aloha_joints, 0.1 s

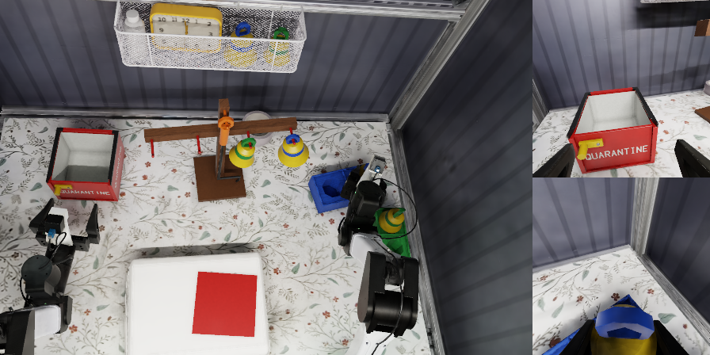R joints -11 116 58 37 13 4, 527 -434 100, 86 -38 -34, -40 -92 1, 52. L joints 2 97 22 75 10 6, 415 289 159, 99 -13 0, -13 -99 -7, 92. Camera 2 -2 1205, 42 -13 -90, -6 -99 12
[0.031, 1.695, 0.382, 1.305, 0.178, 0.098, 1.00, -0.184, 2.026, 1.019, 0.653, 0.223, 0.076, 0.57]

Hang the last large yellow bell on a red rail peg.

[0.031, 1.695, 0.382, 1.305, 0.178, 0.098, 1.00, -0.179, 1.881, 1.083, 0.450, 0.230, 0.077, 0.12]
